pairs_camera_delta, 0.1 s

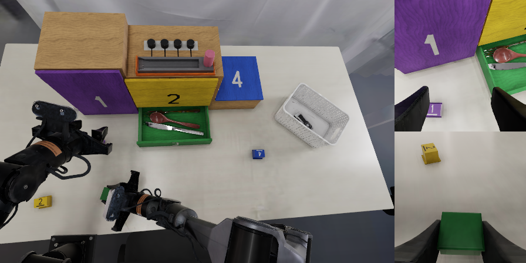R -266 191 612, -88 -6 46, 22 -93 31, 36. L -263 -8 502, 8 -37 93, 97 24 2, 59. Camera 707, 9 -30 -95

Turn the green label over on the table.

R: position x=+20 y=-13 z=-4 rotation rx=-10.5 ry=+5.6 rz=+8.1 grip=-36 | L: position x=+0 y=+0 z=+0 rotation rx=+0.0 ry=+0.0 rz=+0.0 grip=-3
